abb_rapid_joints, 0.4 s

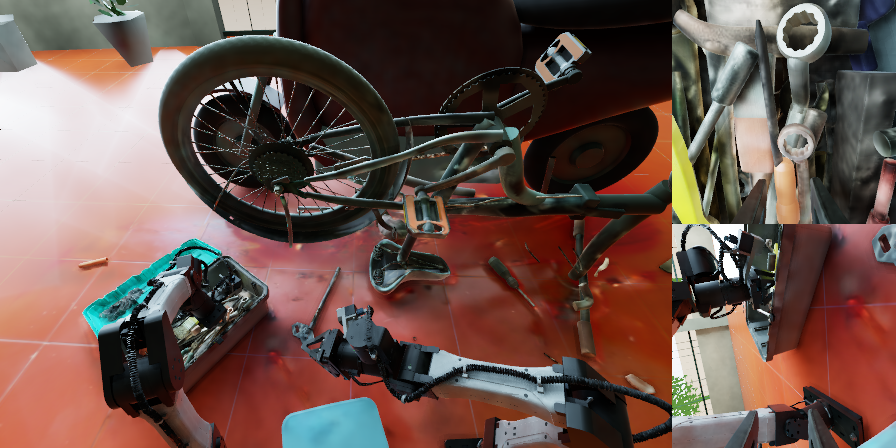R joints 64 82 51 5 -4 87, 185 91 209, 33 84 -44, -14 -42 -90, 32. L joints 14 105 73 -53 8 54, 343 373 63, 12 -12 -99, -65 -76 1, 29. Camera -79 33 887, 69 -1 -72, -4 -100 -2
T_ROB_R: MoveAbsJ [63.7,82.2,51.2,4.6,-4.4,86.6], vmax, fine, tool0;
T_ROB_R: g_MoveTo 32.2;
T_ROB_L: MoveAbsJ [14.2,104.9,72.6,-52.7,8.1,54.1], vmax, fine, tool0;
T_ROB_L: g_MoveTo 28.8;

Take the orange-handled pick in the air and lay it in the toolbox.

T_ROB_R: g_MoveTo 31.6;
T_ROB_L: MoveAbsJ [19.9,99.7,82.3,-66.8,11.2,59.8], vmax, fine, tool0;
T_ROB_L: g_MoveTo 29.4;
